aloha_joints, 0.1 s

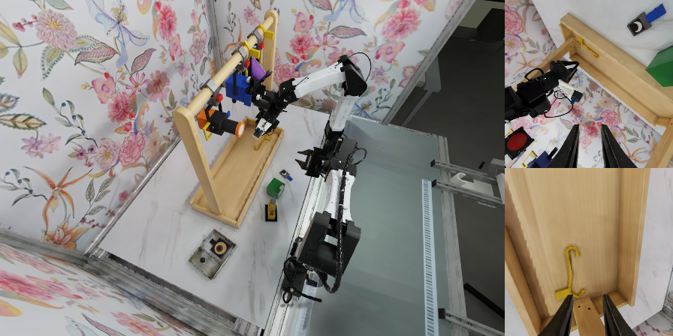R joints 20 90 64 -40 2 -65, 343 -183 118, 38 11 -92, 92 -10 37, 34. L joints -91 75 57 -33 -49 88, 120 -17 223, 75 -43 -51, -1 76 -65, 26. Camera 92 508 883, 22 -52 -83, -92 -38 -1
[-1.586, 1.313, 1.002, -0.583, -0.850, 1.528, 0.29, 0.355, 1.573, 1.115, -0.705, 0.035, -1.141, 0.36]

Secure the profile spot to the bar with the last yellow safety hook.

[-1.586, 1.313, 1.002, -0.583, -0.850, 1.528, 0.28, 0.316, 1.785, 1.322, -0.982, 0.019, -1.219, 0.30]
